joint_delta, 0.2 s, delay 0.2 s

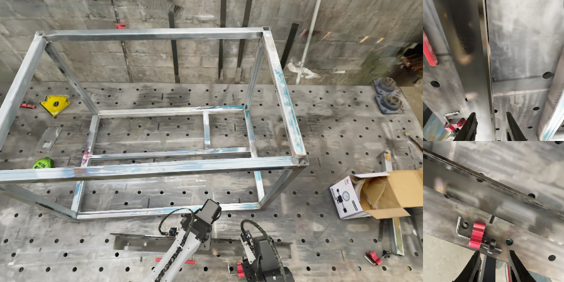R joints 14 70 46 -54 -5 -11, 221 -142 63, 19 13 -97, 43 -90 -4, 33. L joints -29 104 77 -59 6 -118, 292 30 49, 0 -11 -99, 100 -2 0, 33. Camera 191 16 983, 49 1 -87, 6 -100 2

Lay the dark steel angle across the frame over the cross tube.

R325566595440370083501 L500500500500500500501
